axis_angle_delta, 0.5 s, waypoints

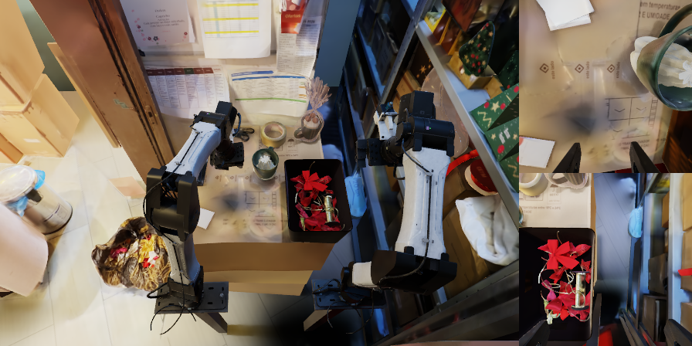R 277 -279 308, 46 -1 -89, 0 -100 1, 95. L 372 108 144, 14 -18 -97, 0 -98 18, 43. Camera -172 39 921, 55 -1 -83, -2 -100 0

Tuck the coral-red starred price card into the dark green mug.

right position: 0.0 0.0 0.0
left position: -5.3 8.1 -3.7; rotation: -0.10 0.41 0.91 37.6; gripper: 4.2
